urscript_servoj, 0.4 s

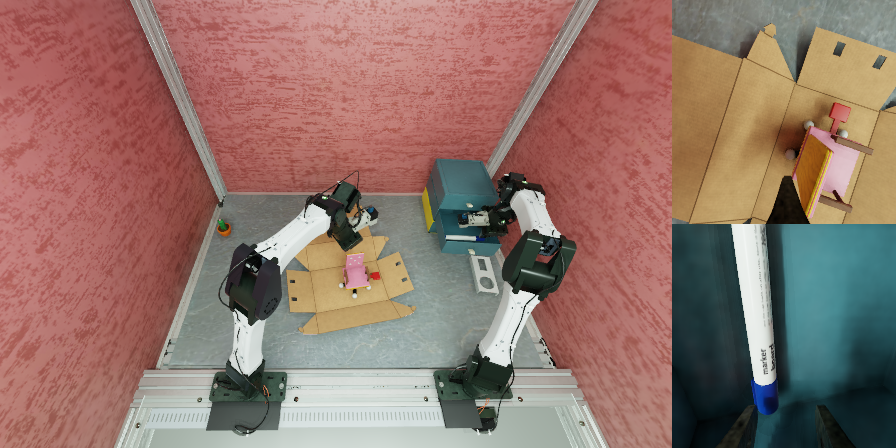R joints -19 125 117 -69 -4 -104, 454 -449 125, 21 -2 -98, 97 -8 21, 38. L joints -34 113 104 -58 11 25, 371 16 168, 21 -37 -90, -88 -48 0, 0. Camera -130 85 869, 64 -2 -77, -1 -100 2
servoj([-0.3294, 2.1900, 2.0418, -1.2127, -0.0648, -1.8114]) # right
rq_move(152) # right
servoj([-0.5895, 1.9718, 1.8233, -1.0140, 0.1877, 0.4313]) # left
rq_move(255) # left

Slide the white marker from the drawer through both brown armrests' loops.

servoj([-0.3136, 2.2434, 2.0237, -1.2329, -0.0632, -1.8221]) # right
rq_move(150) # right
